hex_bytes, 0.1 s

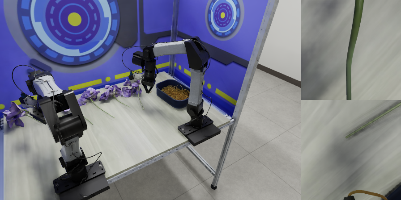R -12 632 975, -7 100 -1, 22 3 97, 1. L -459 593 672, -35 93 13, 31 -1 95, 2. Camera 765, 0 58 82, 100 0 0

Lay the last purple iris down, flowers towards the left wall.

85673D8067F980D7C7FFF7F67FC83183280277FFFF
